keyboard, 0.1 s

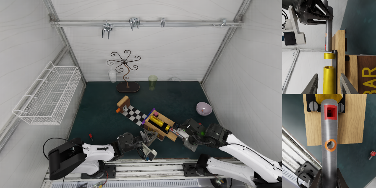R 266 716 265, -8 95 30, 60 -19 77, 22. L 89 713 286, 92 9 37, -6 99 -11, 37. Camera 887, 1 76 65, 100 -1 0

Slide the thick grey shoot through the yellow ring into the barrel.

R> w1 x22
